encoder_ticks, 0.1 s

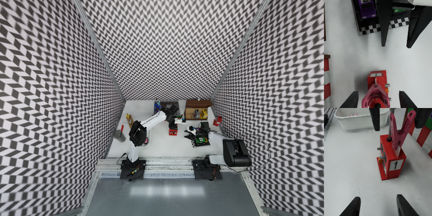R joints 1 80 28 -13 -62 -62, 234 -151 88, 18 88 -43, 98 -20 0, 45. L joints -45 115 102 -57 23 48, 281 -65 146, -8 -51 -86, -99 12 2, 52. Camera -112 59 896, 63 1 -77, 0 -100 -1
2057,2953,2367,1900,1346,1339,45,1539,3358,3205,1398,2313,2589,52

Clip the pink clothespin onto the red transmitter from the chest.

2057,2953,2367,1900,1346,1339,44,1536,3339,3156,1464,2302,2550,52
